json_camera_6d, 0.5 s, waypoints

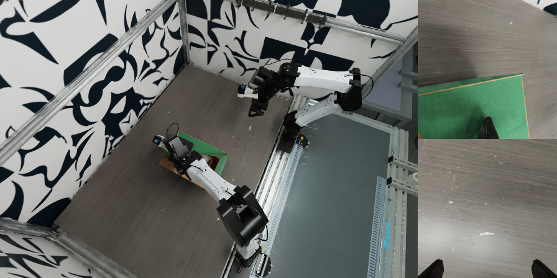R 206 -147 992, -33 39 86, 28 -83 48, 84. L -127 30 899, -21 -24 95, 47 -87 -12, 0. Camera 944, 0 -50 -87
{"right": {"position": [0.206, -0.147, 0.992], "rotation": [-0.902, -0.397, -0.172, 0.275, -0.833, 0.480], "gripper": 0.084}, "left": {"position": [-0.127, 0.030, 0.899], "rotation": [-0.855, -0.426, -0.295, 0.475, -0.873, -0.115], "gripper": 0.000}}

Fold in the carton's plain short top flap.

{"right": {"position": [0.206, -0.147, 0.992], "rotation": [-0.902, -0.395, -0.172, 0.274, -0.834, 0.479], "gripper": 0.084}, "left": {"position": [-0.126, 0.014, 0.850], "rotation": [-0.866, -0.432, -0.250, 0.474, -0.869, -0.142], "gripper": 0.000}}
